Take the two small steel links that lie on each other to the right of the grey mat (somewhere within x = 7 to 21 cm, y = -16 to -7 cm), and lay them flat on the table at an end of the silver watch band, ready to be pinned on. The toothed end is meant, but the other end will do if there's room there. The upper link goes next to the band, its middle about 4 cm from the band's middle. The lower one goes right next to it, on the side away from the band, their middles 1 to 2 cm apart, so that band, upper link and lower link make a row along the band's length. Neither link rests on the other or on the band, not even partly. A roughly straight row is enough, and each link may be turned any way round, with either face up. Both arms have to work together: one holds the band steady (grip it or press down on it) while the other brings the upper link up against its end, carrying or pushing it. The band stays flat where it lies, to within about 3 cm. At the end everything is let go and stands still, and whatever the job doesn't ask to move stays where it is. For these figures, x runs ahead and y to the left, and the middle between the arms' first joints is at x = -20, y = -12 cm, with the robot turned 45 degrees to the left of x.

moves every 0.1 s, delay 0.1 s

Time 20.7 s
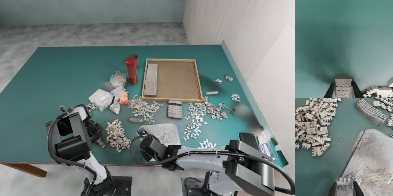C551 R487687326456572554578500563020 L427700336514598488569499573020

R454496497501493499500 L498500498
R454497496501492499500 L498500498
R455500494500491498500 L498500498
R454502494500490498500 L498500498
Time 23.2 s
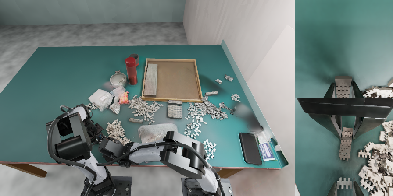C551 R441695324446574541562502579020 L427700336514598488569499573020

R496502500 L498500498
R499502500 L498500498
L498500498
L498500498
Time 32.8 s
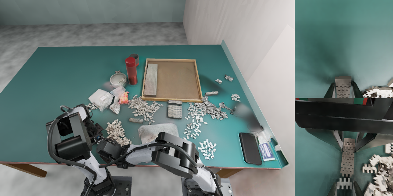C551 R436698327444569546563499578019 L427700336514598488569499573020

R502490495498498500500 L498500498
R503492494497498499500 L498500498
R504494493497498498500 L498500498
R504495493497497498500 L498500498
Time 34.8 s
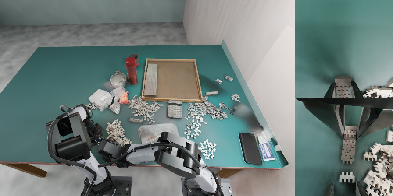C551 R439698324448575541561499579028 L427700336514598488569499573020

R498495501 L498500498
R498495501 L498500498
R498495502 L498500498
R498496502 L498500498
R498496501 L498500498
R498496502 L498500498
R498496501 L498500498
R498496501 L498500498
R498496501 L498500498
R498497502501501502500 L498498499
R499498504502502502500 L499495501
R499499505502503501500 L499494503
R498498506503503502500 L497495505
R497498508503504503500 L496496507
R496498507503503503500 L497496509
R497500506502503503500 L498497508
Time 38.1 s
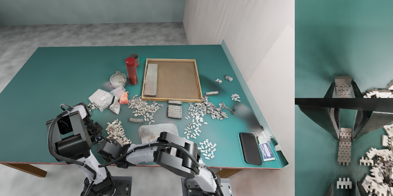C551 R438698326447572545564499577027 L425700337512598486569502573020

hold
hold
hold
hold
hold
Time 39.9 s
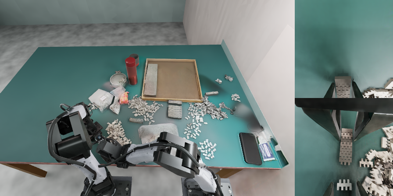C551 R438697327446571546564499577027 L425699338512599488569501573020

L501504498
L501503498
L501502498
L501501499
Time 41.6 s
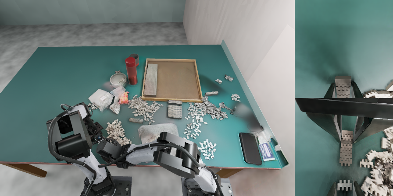C551 R438697326446570546564499577019 L425700338512598487569502573020

R501500500499500500492
R501500500499500500495
R501500500500500500495
R499498502501500501506
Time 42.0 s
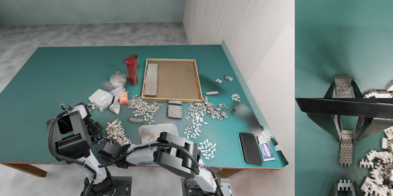C551 R438697326446570546564499577018 L425700338512598487569502573020

R498495504502501502500
R496496506503502503500
R496499508503503503500
R498501507503503502500
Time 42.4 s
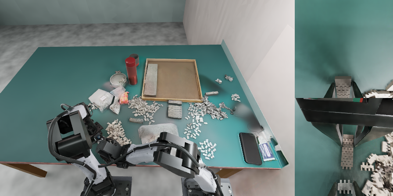C551 R436696327444568547564500577019 L425700338512598487569502573020

R499504507503503501500
R498504508504503502500
R500503507503503501500
R503505505502502499500
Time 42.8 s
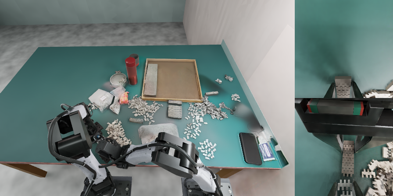C551 R434696328442565549565501576019 L425700338512598487569502573020

R504504504
R504503504
R503503504
R503503504
R503503503
R502502502
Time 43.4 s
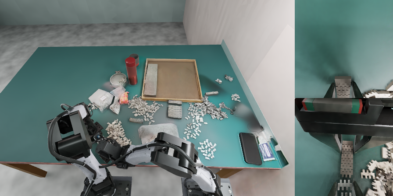C551 R435696329442565550566500575019 L425700338512598487569502572020

R502501501
hold
hold
hold
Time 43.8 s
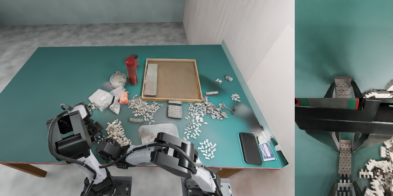C551 R435697329443565551566499575019 L425700338512598487569502572020

hold
hold
R499501500
R498502500
R498502500500500500506
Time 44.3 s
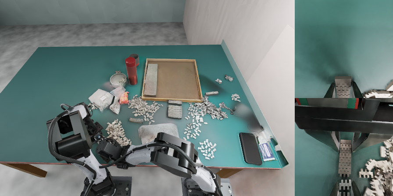C551 R435697329443565551566499575015 L425700338512598487569502572020

R498502500
R498501501500500501506
R499502501500500500506
hold
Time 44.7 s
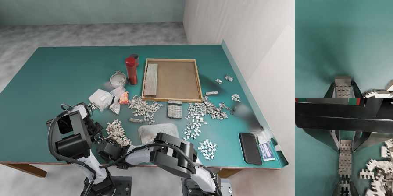C551 R435697329443564551566499575009 L425700338512598487569502572020

R500502500500500500506
hold
R500502500500500500506
hold
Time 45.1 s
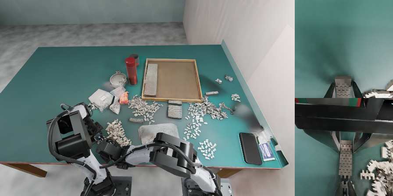C551 R434697329443564551566500575005 L425700338512598486569502572020

R500502500500500499506
hold
R500501500500500499506
hold
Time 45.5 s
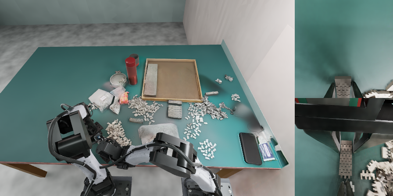C551 R434697329443564551566500575000 L425700338512598486569502572020

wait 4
R500500500500500500531
R500500500500500500531
R498501497498499501516
R497500496
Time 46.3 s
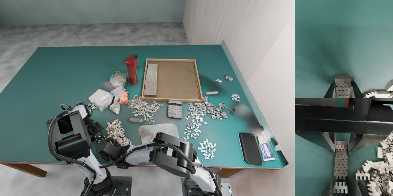C551 R435697331444564553568497574030 L425700338512598486569502572020

R498500497
R498499498
R499500498499499500500
R501502498
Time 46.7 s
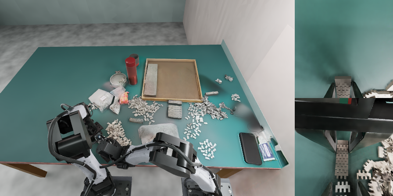C551 R435698330444564553567498574031 L425700338512598486569502572020

R502502498
R502503499499500499500
R502503499
R502501500
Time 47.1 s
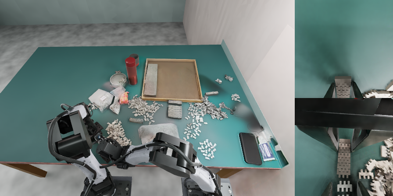C551 R435698330444565551566499575031 L425700338512598486569502572020

R502501500
R502501500
R502501500
R502501500
R502501500
R502501500
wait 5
R502501499
R502502499499501499500
R502502499
hold
hold
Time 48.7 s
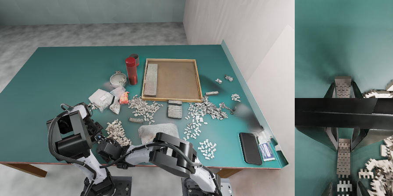C551 R435698330444565551567500574031 L425700338512598486569502572020

hold
hold
hold
hold
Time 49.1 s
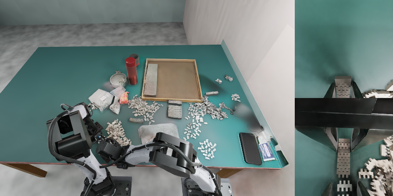C551 R435698330444565551567500574031 L425700338512598486569502572020

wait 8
R501501500500499500495
R501501499500499500495
R501501500500500500495
R501501501500500500495
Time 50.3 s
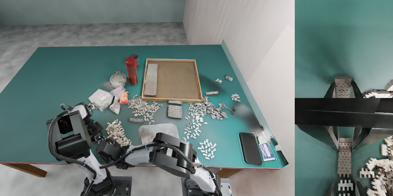C551 R435698329444565551567499574026 L425700338512598486569502572020

R501501501500500500495
R502501502500500500495
R502501502500500500495
R502502501500500500495
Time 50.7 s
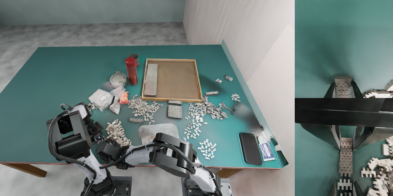C551 R435698329444565551567500574020 L425700338512598486569502572020

R502502500500500499495
R502502500500500499495
R502502500500500499508
R501502501
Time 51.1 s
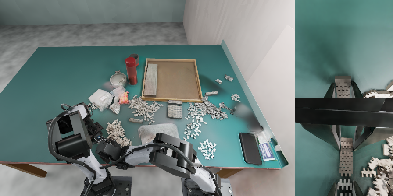C551 R435698329444565550567500575019 L425700338512598486569502572020

R500502501500501500500
R498501501501501501500
R498501501
R498500502501501502500
R497500503
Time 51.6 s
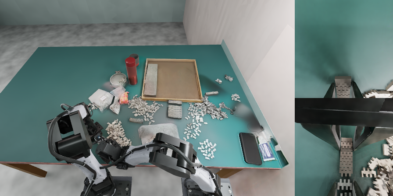C551 R435698329444565551567500574019 L425700338512598486569502572020

R497500502
R497500502
R497500502
R497500502
R497500502
R497500503
R497500502
R497500502
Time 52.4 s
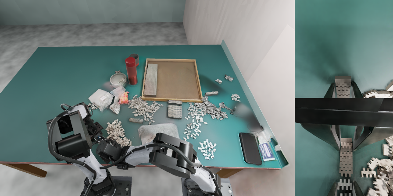C551 R435698329443565551567500574019 L425700338512598486569502572020

R498500502
R498500502
R498499501
R498500500
